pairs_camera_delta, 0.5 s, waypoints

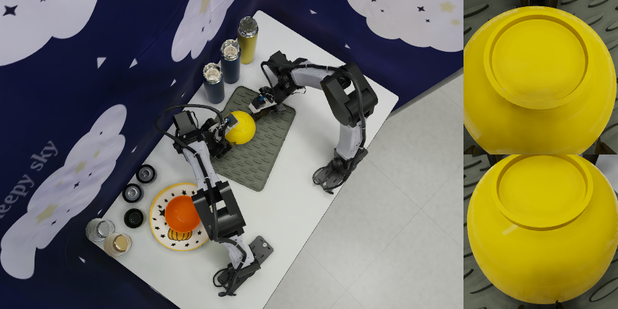R 83 -133 1199, -65 58 49, -59 -79 17, 17. L -20 -66 1173, 56 -21 80, 58 79 -19, 76. Camera 1180, 0 -16 -99

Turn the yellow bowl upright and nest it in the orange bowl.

R: position x=-4 y=-10 z=-5 rotation rx=-3.2 ry=-6.4 rz=-0.5 grip=+8 | L: position x=+42 y=-27 z=-43 rotation rx=-4.4 ry=-8.8 rz=+4.2 grip=-1
